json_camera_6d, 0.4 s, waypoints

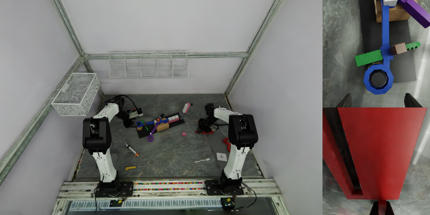R 280 175 963, -31 62 72, 5 76 -64, 8. L -186 106 925, 47 45 76, 27 74 -61, 66. Camera 871, 1 -64 -77
{"right": {"position": [0.280, 0.175, 0.963], "rotation": [0.950, 0.166, 0.266, 0.047, 0.764, -0.643], "gripper": 0.008}, "left": {"position": [-0.186, 0.106, 0.925], "rotation": [0.840, -0.494, -0.225, 0.274, 0.743, -0.611], "gripper": 0.066}}

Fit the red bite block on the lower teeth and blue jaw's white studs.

{"right": {"position": [0.265, 0.170, 0.924], "rotation": [0.949, 0.164, 0.270, 0.046, 0.773, -0.632], "gripper": 0.000}, "left": {"position": [-0.187, 0.107, 0.926], "rotation": [0.838, -0.496, -0.226, 0.275, 0.743, -0.611], "gripper": 0.066}}
